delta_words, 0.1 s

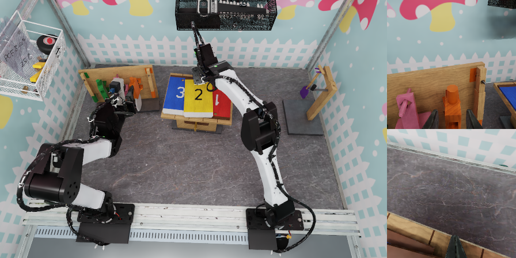R 35 775 698, -15 75 65, 97 0 23, 0. L -248 705 566, 16 1 99, 99 1 -16, 29. Camera 922, 0 87 48, 100 0 0

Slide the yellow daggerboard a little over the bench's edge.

R right 2 down 11 near 4 tipnear 1 L open 1
